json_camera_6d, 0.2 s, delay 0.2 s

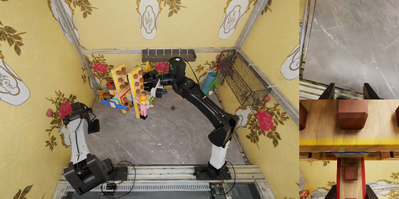R -50 -75 584, -98 16 -9, -7 -78 -63, 31. L -335 186 756, -5 43 90, 96 -21 16, 37. Camera 882, -2 -65 -76
{"right": {"position": [-0.050, -0.075, 0.584], "rotation": [0.169, 0.609, -0.775, -0.068, -0.778, -0.625], "gripper": 0.031}, "left": {"position": [-0.335, 0.186, 0.756], "rotation": [-0.260, -0.875, 0.408, 0.964, -0.213, 0.158], "gripper": 0.037}}

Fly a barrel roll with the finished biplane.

{"right": {"position": [-0.037, -0.043, 0.584], "rotation": [0.166, 0.646, -0.745, -0.163, -0.727, -0.667], "gripper": 0.000}, "left": {"position": [-0.334, 0.186, 0.756], "rotation": [-0.260, -0.874, 0.410, 0.964, -0.213, 0.158], "gripper": 0.036}}
